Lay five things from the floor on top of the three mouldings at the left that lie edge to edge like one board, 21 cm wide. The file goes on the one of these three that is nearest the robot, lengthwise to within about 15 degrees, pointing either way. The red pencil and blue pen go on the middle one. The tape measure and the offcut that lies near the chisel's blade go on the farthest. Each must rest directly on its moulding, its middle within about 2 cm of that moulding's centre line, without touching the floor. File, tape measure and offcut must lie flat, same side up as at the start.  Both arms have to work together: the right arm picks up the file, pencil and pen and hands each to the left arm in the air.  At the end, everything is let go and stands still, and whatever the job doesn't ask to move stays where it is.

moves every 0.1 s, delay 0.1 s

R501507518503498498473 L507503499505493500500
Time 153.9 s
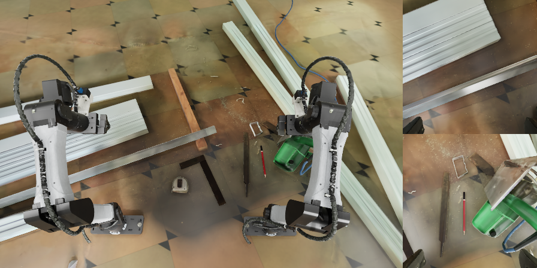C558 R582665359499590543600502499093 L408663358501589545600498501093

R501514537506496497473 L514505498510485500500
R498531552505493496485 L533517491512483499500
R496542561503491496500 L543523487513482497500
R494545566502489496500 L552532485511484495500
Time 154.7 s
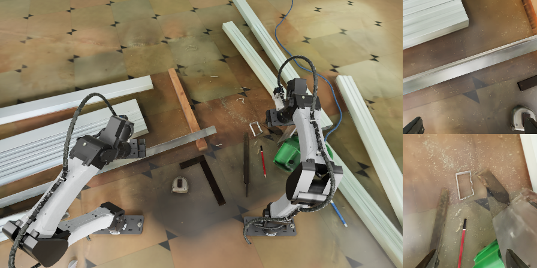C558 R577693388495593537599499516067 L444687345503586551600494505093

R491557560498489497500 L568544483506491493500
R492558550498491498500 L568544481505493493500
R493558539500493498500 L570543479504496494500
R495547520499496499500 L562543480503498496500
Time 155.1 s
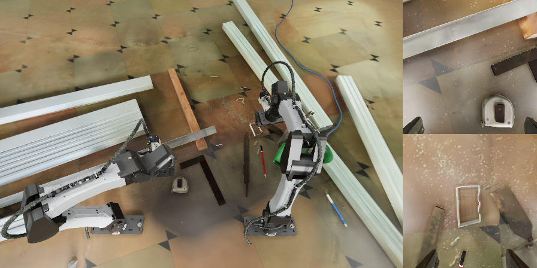C558 R574716401493596528597500524067 L468704336506586550600492501093

R496539507499498500500 L556542481503501498500
R497524498497499500500 L527540487502501504500
R498514495497499500500 L503537492501502508500
R498507498 L491523498502500508500
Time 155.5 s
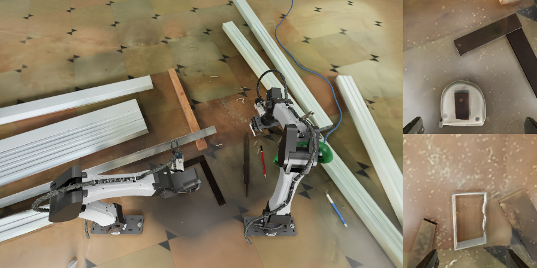C558 R573725401493596525597500525067 L482719329507588548600495495093

R498506498 L490511502502499505500
R498505498 L495502504503499503500
R498505498 L494501504503499503500
R498505498 L493501503503499504500
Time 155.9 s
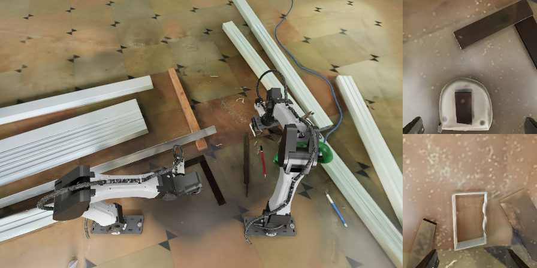C558 R573725401493596525597500525067 L482721329506588547600496495093

R498505498 L492501503503499504500
R498505498 L492502503502499504500
R498505498 L493502501501499504500
R499504499 L495501500
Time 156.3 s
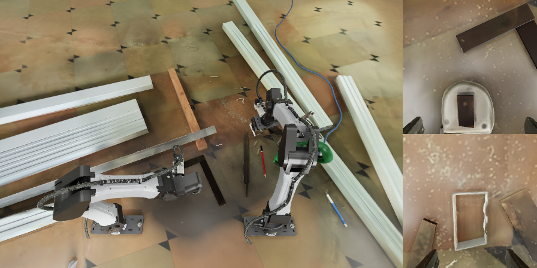C558 R573725401493597525597500526067 L481721330504587550600498495093

R499502499 L497501500
hold
hold
hold
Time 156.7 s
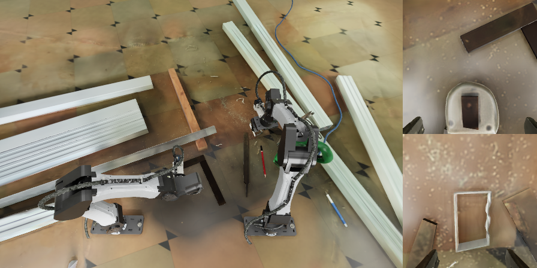C558 R573726400493597524597501526067 L480722330502587550600500496093

hold
R501506505502501500500 L508508502501500496500
R502512510505501499500 L515516504502499492500
R502519508504501500500 L512525503501499493500
R501522506 L509529502501500495500
R500520502500501500500 L503524500500500498500
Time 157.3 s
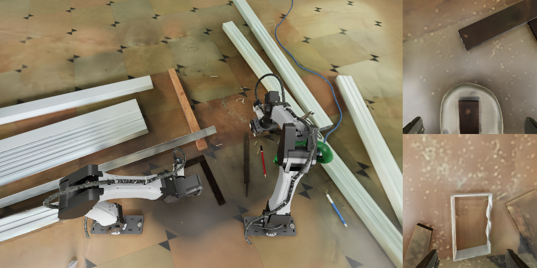C558 R573732401493597525597500526067 L480729330503587550600499496093

R500518499499501500500 L498521498499500501500
R500510500 L499511499
R500505501 L501505500
R501500503 L503501500
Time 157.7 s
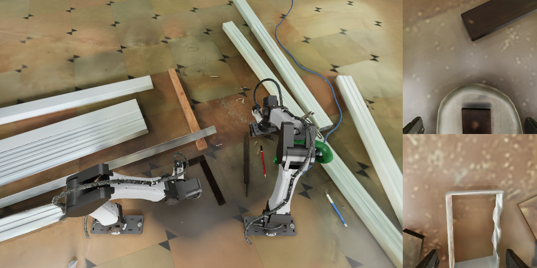C558 R573736399494597523597500526067 L478734330500587549600502496093

R501500504 L503501500
R500500503 L503501500
R500500503 L502501500
R500500502
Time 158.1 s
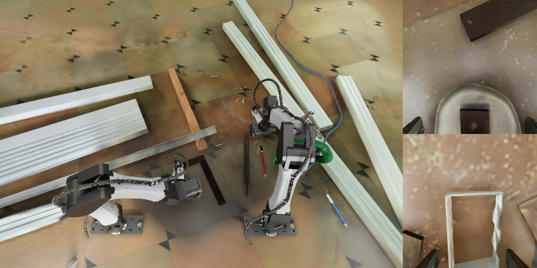C558 R573736400494597524597500526067 L479734330501587549600501496093

hold
hold
hold
hold
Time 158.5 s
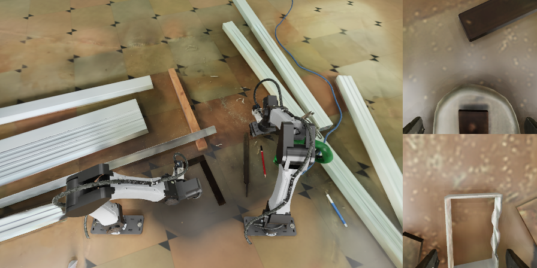C558 R573736400494597524597500526067 L479734330502587550600500496093

hold
R500500500500500500460 L500500499500501500460
R500500500500500500460 L500500499500501500460
R500500500500500500460 L500500499500500500460
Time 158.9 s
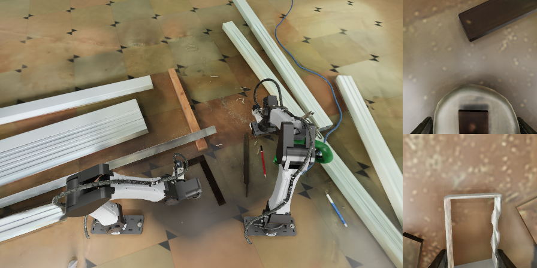C558 R573736400494597524597500525042 L479734330502587550600500496067

R500500500500500500460 L500500500500500500460
R500481495498499500460 L500500500500500500460
R499462490496499501460 L500500500500500500460
R495440487497498501490 L493482498499501504490
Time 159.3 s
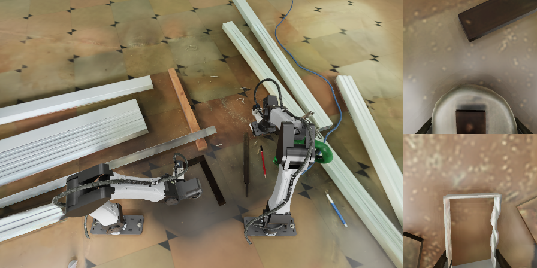C558 R573735399493598521597501525042 L479734330502587550600500496067

R491421489500496500490 L486464496498502507490
R475419491506491500490 L487441500498504506490
R460425492509486500490 L491424506499506503490
R441456480507480500490 L490428526501506498490
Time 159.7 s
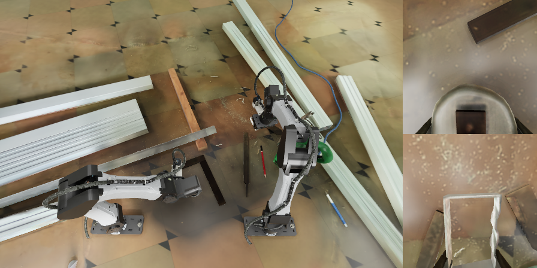C558 R567715398492597524595500531042 L478721330501588548600502494067

R429482472504476500490 L485440544503506496490
R424497465502475501490 L471462563505503497490
R424500464502475501490 L467475573507503497490
R424490472506475502490 L463487577506501498490
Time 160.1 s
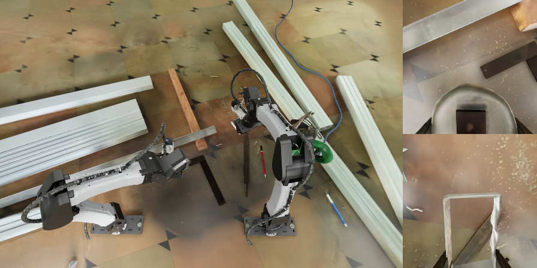C558 R542716387487597520584500555042 L467708347502587550600499498067

R422480478509475504490 L460494578505500498490
R421485477507475504490 L456497576504498499490
R422495473503475503490 L454498577504497500490
R423499469502474502490 L455492578506496499490
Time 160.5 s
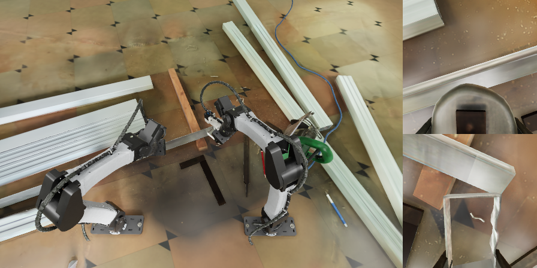C558 R516715376481596518565499576042 L446712368494588547599501510067

R423502469501474502490 L455485581508495498490
R423502469500473502490 L454485581507495498490
R423499469500473502490 L452487580506494498490
R424498467500473501490 L450490577505493498490
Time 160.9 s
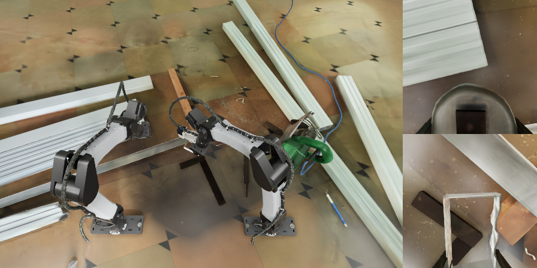C558 R494719365478597512544499590042 L430712386489588546598502521067

R427499464499473500490 L449492574504493499490
R429500464499473500490 L449492571503493499490
R430500466499474501490 L448493569502492499490
R437503476501479504490 L452491568504493500490
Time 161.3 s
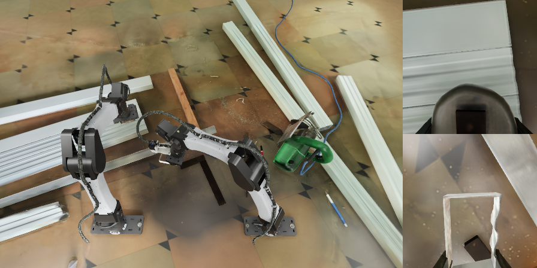C558 R465721351475597505514498599042 L409713411484588544594501534067

R443507484502483506490 L455490567507493500490
R468522492501490504490 L470504549507496500490
R484535498500495503490 L482519533506498500490
R500533498498498500490 L493526513502500500490
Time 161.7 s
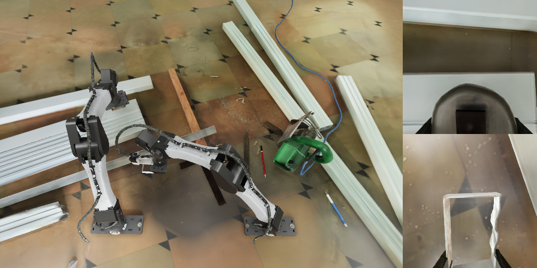C558 R452729346473596503501498600042 L396716426480587545591500541067

R507529496497499497490 L498524507501501500490
R504514498497499499490 L498513506
R501504500 L498502510504501500490
L498496512505501500490
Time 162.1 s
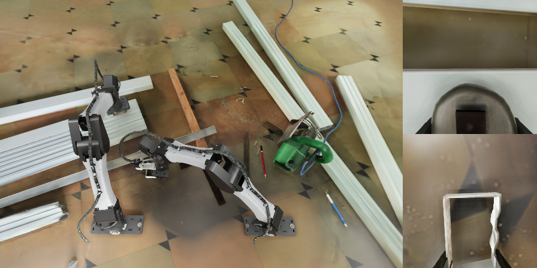C558 R454736345476597501501499600042 L397723425480589542591501541067

L498496512505501500490
L498496512505501500490
L498496512505501500490
L498497510504501500490
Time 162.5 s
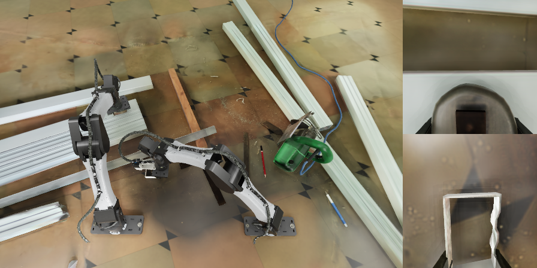C558 R454736344475597500500500600042 L397723426481588543592500540067

L498497508503500500490
R502500501 L498496505
R502500502 L498496504
R501499502 L499496502
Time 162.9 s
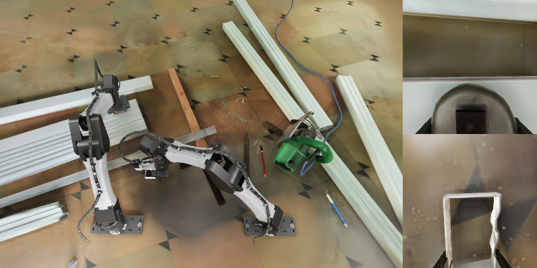C558 R454736344475597499499501600042 L396723427481587545592500540067

R500498502 L499497502
R499498501
hold
R499498500
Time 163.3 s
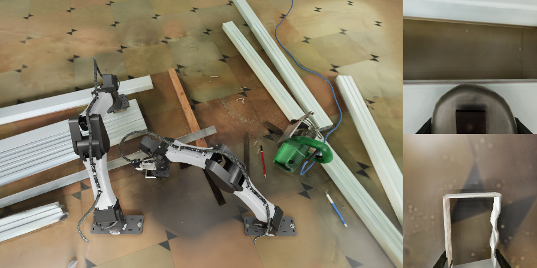C558 R454736344475597499500501600042 L396722428480587546592499540067

R499498500
R499498500
R497487501502500501526 L500489500501500500527
R495477503503500503526 L500478500503500500527
R498466501502500502524 L501469495500500500523
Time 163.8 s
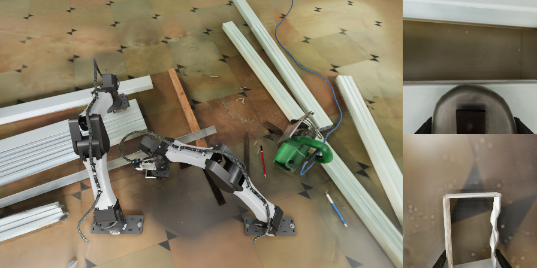C558 R454736344475597499500501600065 L396720429480586547592499540092

R502458498501500500500 L502464487497500500500
R510452497501503500500 L505448485500501500500
R516449497502505501500 L508437485504501500500
R535453497503510503500 L520449470506503500500
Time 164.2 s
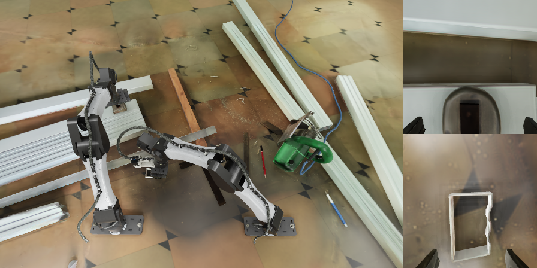C558 R455727344475597499500501600066 L396710429480585548592499540092

R551459497503514504500 L532464457508505500500
R574470494501517501500 L543489434504506500500
R580473494501518500500 L551504428503507500500
R583476490501518499469 L551510424502506500500
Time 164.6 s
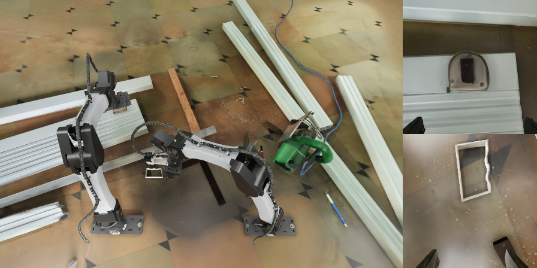C558 R477718341476597501513502599066 L407705410483584551594498534092

R584478486501517498469 L546510423501504500500
R585480484500516497483 L542509421501502500500
R588482482499515495500 L540510420500501500500
R589484480498513494500 L537514417
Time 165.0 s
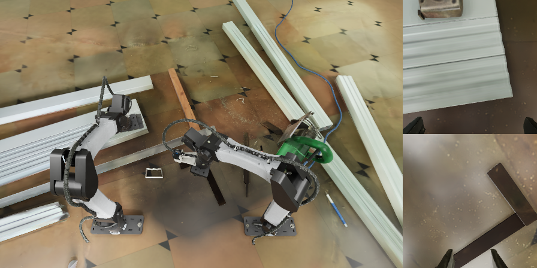C558 R504711338477597505530502595037 L424710385488585551596498526092

R590485476497512493500 L535517416499498500500
R588486473496509494500 L533518417499498500500
R587487471496506494500 L532518418499498501500
R582483474498504496500 L531517431500501500500
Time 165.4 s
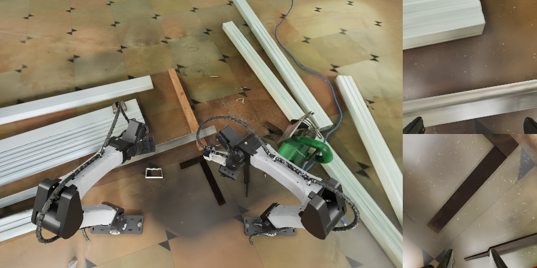C558 R532705335481598508545502589037 L441713360494585553598495519092

R577479476499501497500 L529517444501503499500
R574480477500500497500 L515527464499503501500
R573483477500499497500 L504537478498502504500
R573485480500500497500 L492532486497500506500
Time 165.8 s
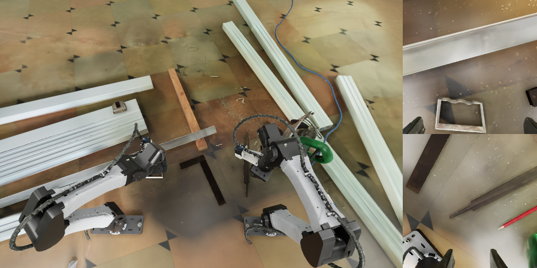C558 R559699332485598512557499582037 L452719347501585552599493510092

R573485484499501497500 L489522488496500507500
R575486485499504497500 L490509492499500505500
R576487486499507497500 L491506493499500504500
R578488483500511497500 L491507493499500504500
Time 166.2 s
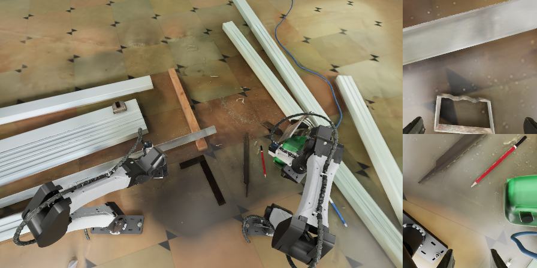C558 R588694330491598515572496569037 L451723346499587550599496510092

R578489482500513497500 L491507493499500504500
R580491481501514497500 L491507493499500504500
R582495482501515497500 L491507492499500505500
R584506480502516495500 L492505493499500504500
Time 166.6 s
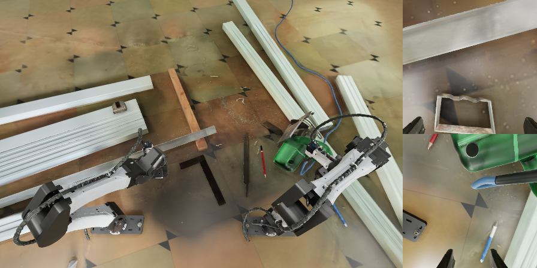C558 R617692324497599516586494551037 L450724345498587550599497510092

R585516479503517492500 L494503495500500503500
R573539478503515493500 L495501497
R563557479502513494500 L497500498
R538570486501508498500 L498500499
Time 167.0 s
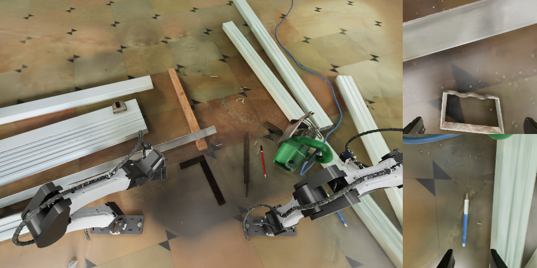C558 R642703317505598517594490533037 L449725344495587550599499510092

R520575493501505500500
R497560497500502505500
R483545497499501509500
R486524498499500507500
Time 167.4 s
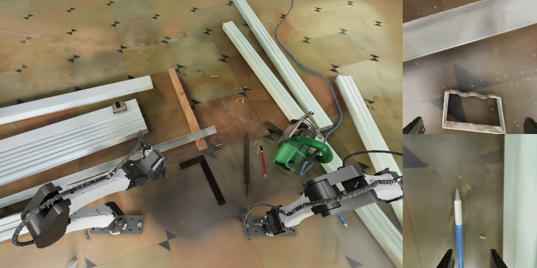C558 R643724314499599516596496529037 L449725344495587550599500510092

R489513499500500505500
R493505500
R493504500
R492504500500500503500
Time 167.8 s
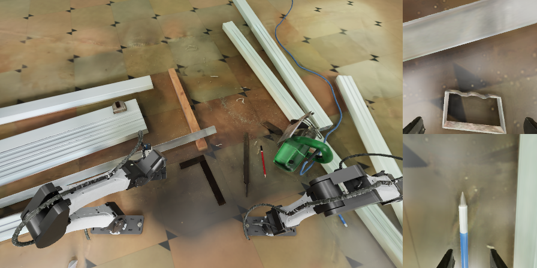C558 R642727314498599516596497529037 L449725344495587550599500510092

R491504499500500503500
R492503499500500503500
R495501500
R497500500
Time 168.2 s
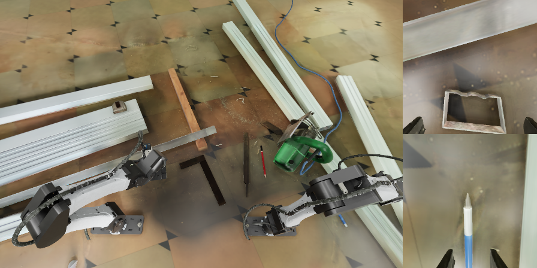C558 R641728313496599515596499529037 L449725344495587550599500510092

R497500500
R498500500
R498500500
hold
hold
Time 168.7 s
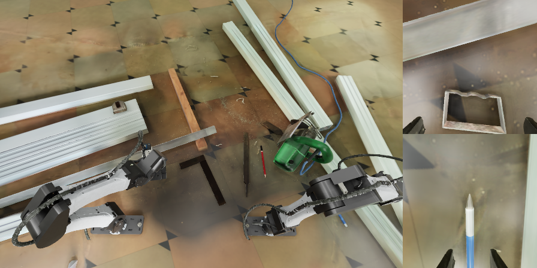C558 R640728313495599516596500529037 L449725344495587550599500510092

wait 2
R505507500500500498500 L506505504502500497500
R510514501500499495500 L511510508504501495500
R509520501500500496500 L510517508504500495500
R507523501500500497500 L508520506503500497500
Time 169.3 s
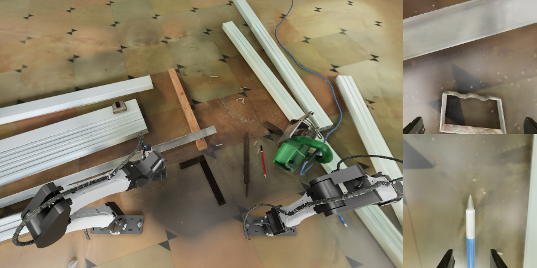C558 R640731313496599516596500529037 L449728345497586551599498510092

R503520500500500499500 L503520501500500500500
R500517500500500500500 L499519498498500501500
R501510500 L499512499
R503505500 L501507500
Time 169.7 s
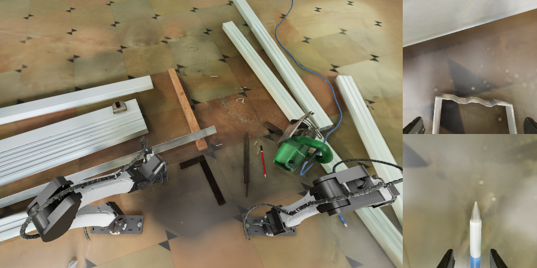C558 R639736313494599515596502529037 L448734343495587549600500510092

R504502500 L503502501
R504503500 L503502502
R504503500 L502502501
R504503500 L502502501
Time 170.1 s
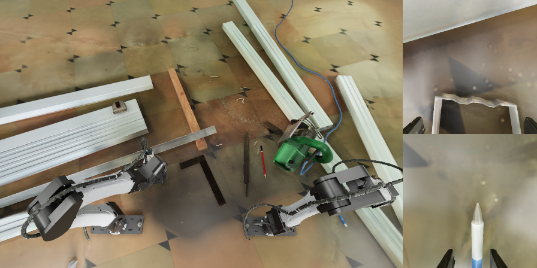C558 R639736313494599515596502529037 L449734344496587550600499510092

R504502500 L502502500
R503502500 L502501500
R502502500
R502502500
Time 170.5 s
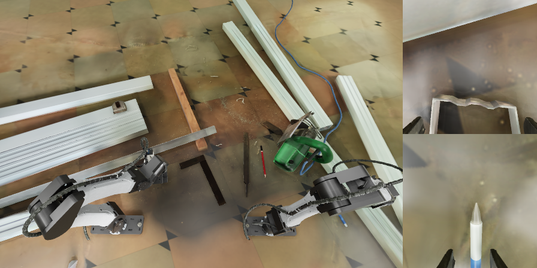C558 R639736313494599516596501529037 L449735344495587550600500510092

R501502500
R501502500
R501502500
R501502500
R501502499
R501502499
R501502499
R501502500
R501502500499500500464 L500500501500500500460
R500502499499500500464 L500500501500500500460
R500501499499500500484 L500500500500500500460
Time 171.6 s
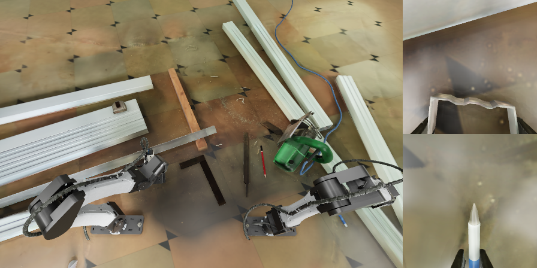C558 R639736313495599516596500529009 L449735344496587549599499510073

R499501498499500501493 L501500500500501500460
R499501498499500501493 L496484495497502503460
R499501499499500501493 L492468490495503506460
R490480497498500504493 L492448498497506504490
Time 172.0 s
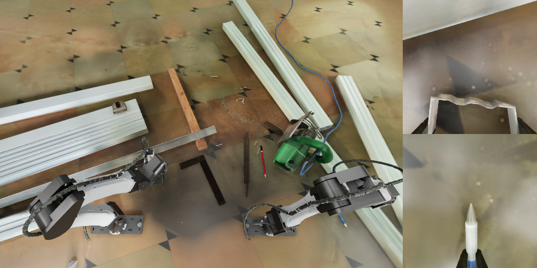C558 R639736313495599516596500529008 L449733343495587548600500510073

R482458496498500508493 L492439506499509502490
R477433496498500509493 L477453529501508501490
R476411497498501508493 L464468548502506502490
R472401503502504507493 L447483558502501503490
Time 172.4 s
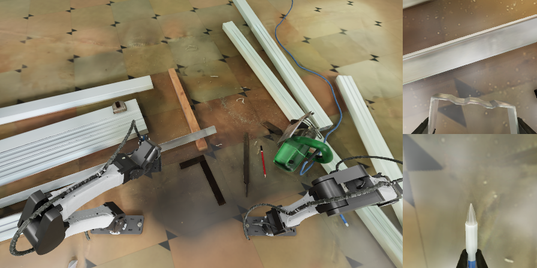C558 R638724313491598516596504529008 L443714353497585552599497510073

R466401509505507508493 L444485563503500502490
R455411523511512509493 L441485564503497501490
R446419535517516509493 L439484564503495501490
R433436544520518512493 L439485561502494500490
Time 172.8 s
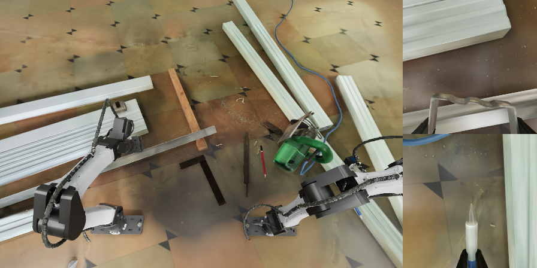C558 R635700317492597522597502524008 L423712369490586549598499521073

R427448547521520514493 L439487558501493500490
R424459547519521516493 L439488556500492500490
R423467545516521518493 L439489554499492500490
R424473544513519520493 L439491550497492500490
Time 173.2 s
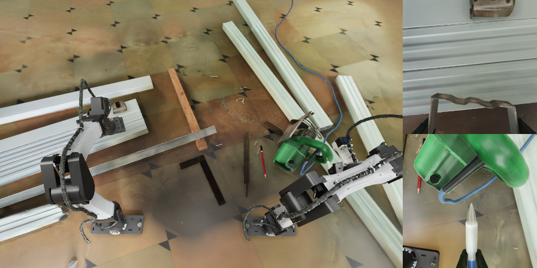C558 R612686332488590542599509509009 L397708391482586547593499536073

R427478544511518521493 L439493547496491499490
R426483546510516522493 L441493549498492500490
R428484548510515522493 L442493552501492500490
R426483550510512523493 L453502548505494501490
